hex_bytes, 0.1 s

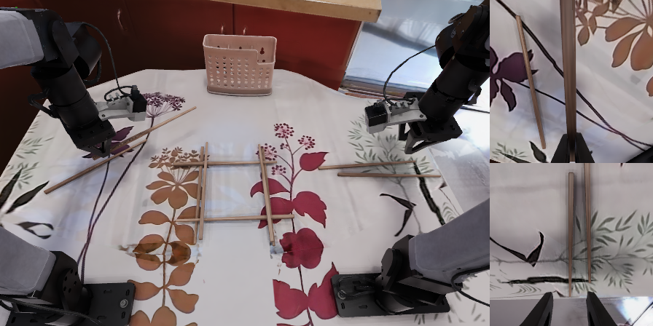R 340 418 353, 0 100 2, 1 -2 100, 32. L -280 442 340, -1 100 -2, 63 -1 -78, 6. Camera 545, 2 82 58, 100 -2 0

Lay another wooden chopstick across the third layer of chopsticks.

8057FD8078108047FCA4281D8138138048017F2FFF
